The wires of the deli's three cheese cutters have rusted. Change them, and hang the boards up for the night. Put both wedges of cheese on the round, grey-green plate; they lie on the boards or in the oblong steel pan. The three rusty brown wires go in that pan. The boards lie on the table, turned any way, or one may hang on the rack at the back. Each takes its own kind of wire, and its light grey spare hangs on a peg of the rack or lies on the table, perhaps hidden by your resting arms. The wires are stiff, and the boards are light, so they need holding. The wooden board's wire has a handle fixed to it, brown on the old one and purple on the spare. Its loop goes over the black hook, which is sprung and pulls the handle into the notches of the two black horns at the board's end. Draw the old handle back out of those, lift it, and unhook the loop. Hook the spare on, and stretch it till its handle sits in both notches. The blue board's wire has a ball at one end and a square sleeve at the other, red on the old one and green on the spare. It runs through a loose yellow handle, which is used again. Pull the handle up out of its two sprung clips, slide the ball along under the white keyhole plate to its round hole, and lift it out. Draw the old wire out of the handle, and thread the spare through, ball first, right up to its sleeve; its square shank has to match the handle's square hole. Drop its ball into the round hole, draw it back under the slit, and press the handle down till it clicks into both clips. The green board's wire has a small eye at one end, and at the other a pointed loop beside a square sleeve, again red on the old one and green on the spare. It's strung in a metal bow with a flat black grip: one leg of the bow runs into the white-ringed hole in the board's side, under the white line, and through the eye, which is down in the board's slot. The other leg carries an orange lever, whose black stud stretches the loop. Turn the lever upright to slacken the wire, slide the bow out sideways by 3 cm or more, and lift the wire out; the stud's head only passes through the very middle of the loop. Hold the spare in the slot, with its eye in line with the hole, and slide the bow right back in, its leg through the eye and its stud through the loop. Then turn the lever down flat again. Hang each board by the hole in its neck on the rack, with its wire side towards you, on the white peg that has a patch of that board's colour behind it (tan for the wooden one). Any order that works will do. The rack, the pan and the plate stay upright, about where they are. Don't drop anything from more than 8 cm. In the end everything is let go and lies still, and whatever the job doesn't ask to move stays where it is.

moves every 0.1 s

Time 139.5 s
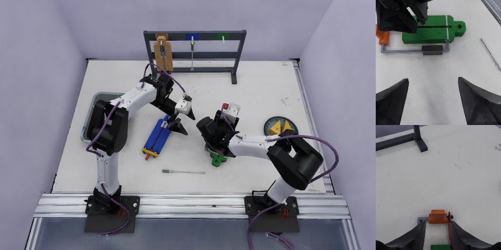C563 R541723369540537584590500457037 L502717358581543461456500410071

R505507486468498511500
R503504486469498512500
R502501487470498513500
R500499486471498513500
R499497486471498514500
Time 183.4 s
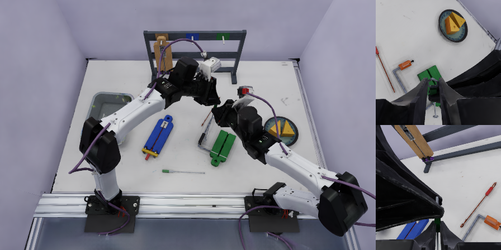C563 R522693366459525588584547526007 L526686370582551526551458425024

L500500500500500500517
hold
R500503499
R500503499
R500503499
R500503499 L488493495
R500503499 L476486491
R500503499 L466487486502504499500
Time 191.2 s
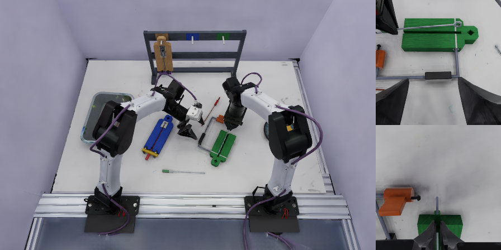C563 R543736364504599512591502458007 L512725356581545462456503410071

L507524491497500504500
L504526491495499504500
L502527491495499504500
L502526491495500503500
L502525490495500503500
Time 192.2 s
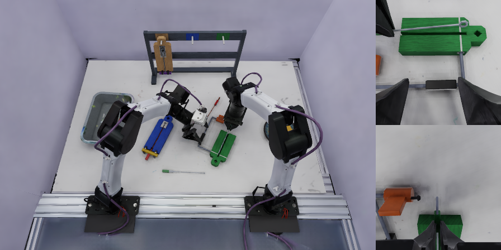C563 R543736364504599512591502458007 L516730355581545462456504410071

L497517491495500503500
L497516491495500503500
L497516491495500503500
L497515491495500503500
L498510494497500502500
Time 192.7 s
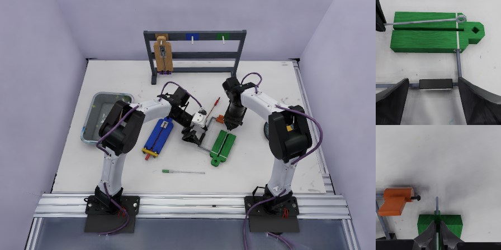C563 R543736364504599512591502458007 L515733354580546461456500410071

L500503497
hold
L500498501
L500498501
L500498501
hold
L500498501
L500498501
L500498501
L500498501
L500498501
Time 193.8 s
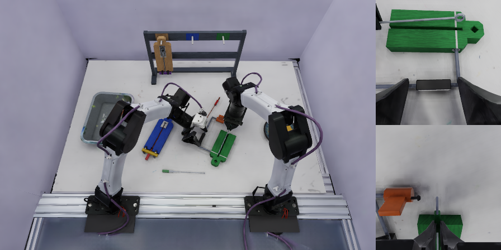C563 R543736364504599512591502458007 L515735353579546460456498410071

L500498501500500500460
L500498500500500500460
L500498501500500500460
L500498501500500500460
L500498501500500500460
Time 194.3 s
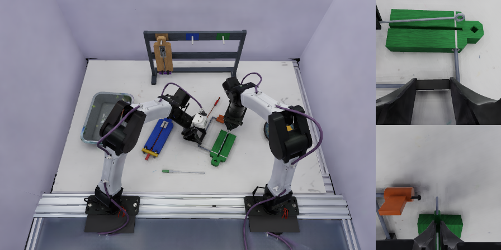C563 R543736364504599512591502458007 L515735353579546460456498410047

L500498501500500500460
R502504499500501500493
R503507499
R503509498499502499493
R504510497
R504512497
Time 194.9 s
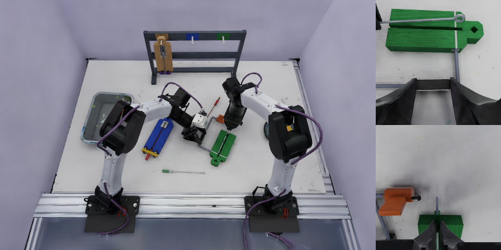C563 R543736364504599513590502457007 L515735353579546460456498410047

R504515497
R504517497
R504516497
R504514497
R504513497
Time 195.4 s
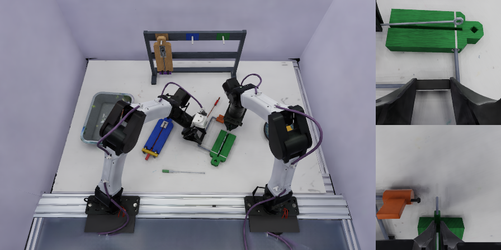C563 R543738364504599514590503457007 L515735353579546460456497410047

R504513496498502498493
R504512496498501498493
R503507498
R502502501
R502499502
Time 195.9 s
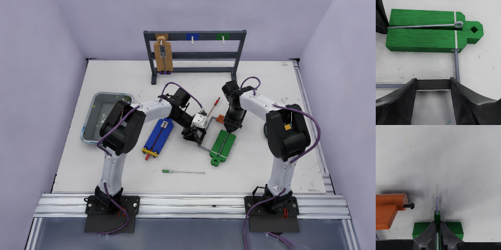C563 R544741363505599511590501456007 L515735353579546460456497410047

R502499501
hold
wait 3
R500499500502500500493
R499500500504500499493
R499500501506500498493
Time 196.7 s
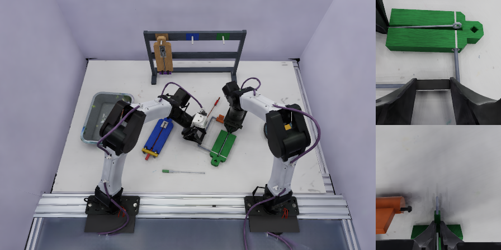C563 R545742363506599512590500455007 L515735353579546460456497410047

R499497503509500498493
R499495504510499497493
R499496504511499497493
R499496504508499497493
R499496504506499498493
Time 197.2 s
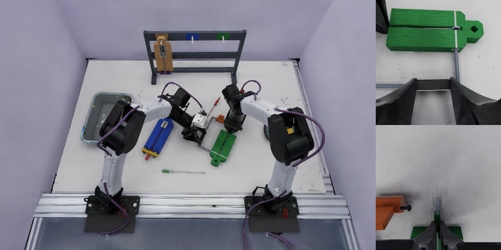C563 R545742363507598519589502455007 L515735353579546460456497410047

R499497504504499498493
R499497504504499498493
R499497504504499498493
R499497503504499499493
R499497503
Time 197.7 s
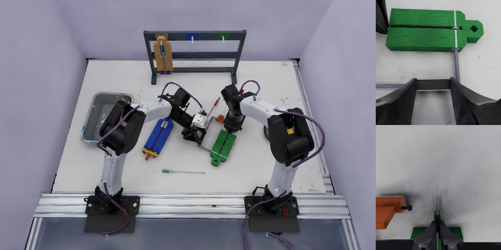C563 R545742364509597522590501456007 L515735353579546460456497410047

R499498502
R499498502
R498498500
R498498500
R498498500
R498498499
R499498499
R499499499
R499499499
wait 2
R498499498499500499493
R498498497498499498493
R498498497
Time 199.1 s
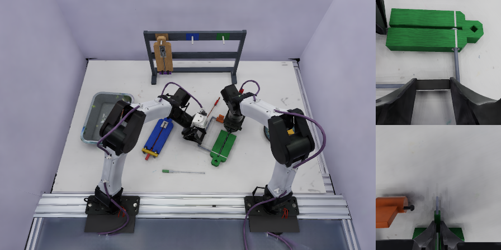C563 R545742364510597523590502456007 L515735353579546460456497410047

R499498498
R500498501
R501498502
R500498502
R500499502
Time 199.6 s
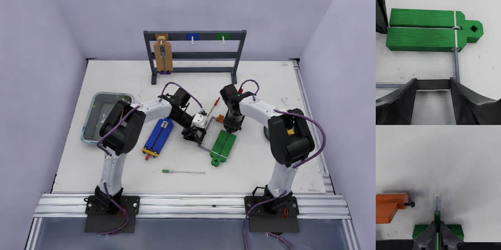C563 R544741364510597523590501457007 L515735353579546460456497410047

hold
R501502501
R500503500
R500503500
R500503500
R500503500
R500503500
R500502500
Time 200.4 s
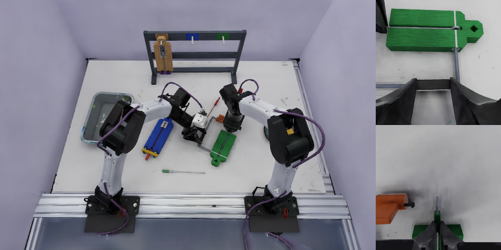C563 R545741364511597522590500457007 L515735353579546460456498410047

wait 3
R500500502502500502493
R500499503503500503493
R500499502503500503493
hold
hold
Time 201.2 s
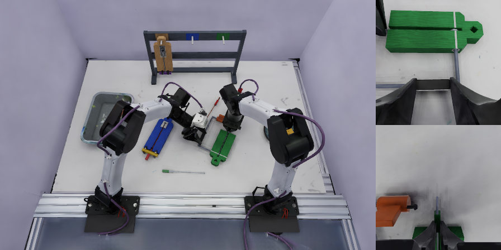C563 R544741365510597524590501457007 L515734353579546460456498410047

R500499498
R500498498
R500498497
R500496498
R500497498
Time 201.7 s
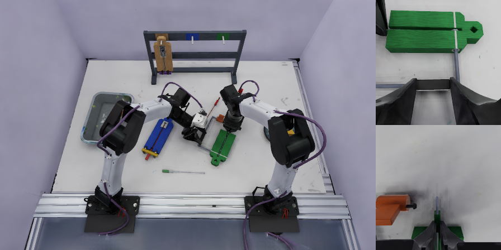C563 R544741365509596525590502457007 L515734353579546460456498410047

R500498499
hold
hold
hold
hold
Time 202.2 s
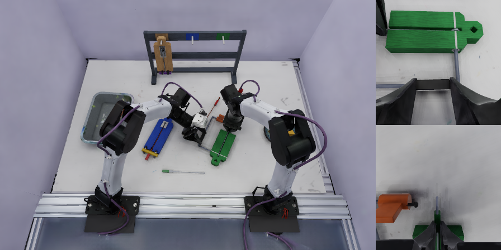C563 R544741365508596525590504457007 L515734353579546460456498410047

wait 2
L503500498
L505500497501501500490
L508500497501502499490
L510500497501503499490
L509500497
L509502497
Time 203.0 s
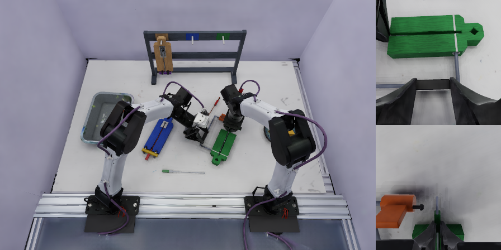C563 R544741364508596525590503457007 L517733353579546460455500411047

L508506495500502500490
L506506495499500501490
L504507495498497502490
L503507496498497502490
R498500501 L502507497498497502490
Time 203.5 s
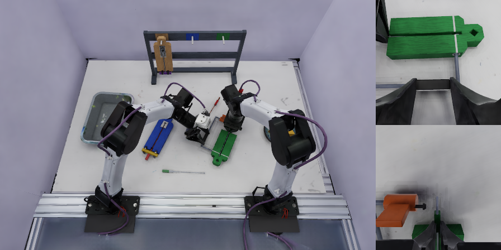C563 R545741364509597524591502458007 L518733352580545460455499410047

R498500502 L502505497
R498500502 L502505497
R498500502 L502505497
R498500502 L502505498
R497500502 L501504498
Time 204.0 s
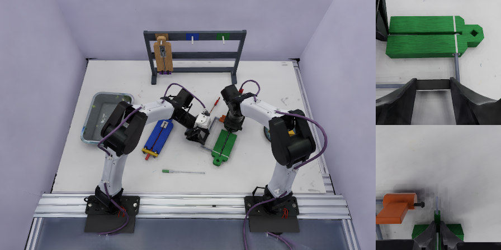C563 R545741364510597524591502458007 L518734352580545460457498410047

R497500502 L501503498
R497500502 L500502498
R497500502 L500502498
R497500503
R497499503
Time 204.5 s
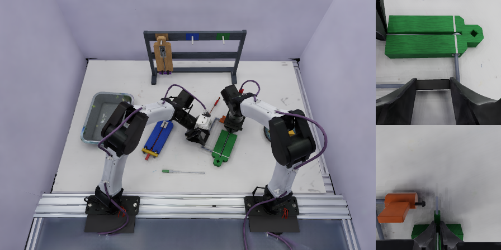C563 R545741364510596524590502457007 L519735351580546460456498410047

R497499503
L497499501
L495500503
L495500503
L496500503
L496500501
L496500501
L497500501
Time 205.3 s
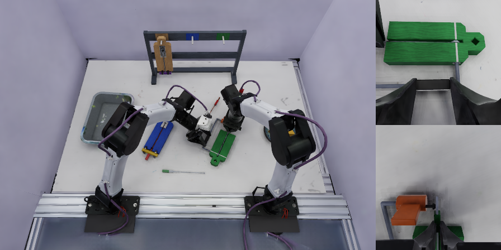C563 R544741365508596525590504456007 L520735350579546460456498410047

L497500501
L498500501
L498500501
hold
hold
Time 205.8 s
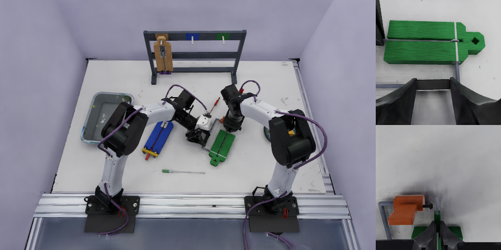C563 R544741365508596525590504456007 L519735350579546460456498410047

hold
hold
R501500500499500500493
R500501500499501501493
hold
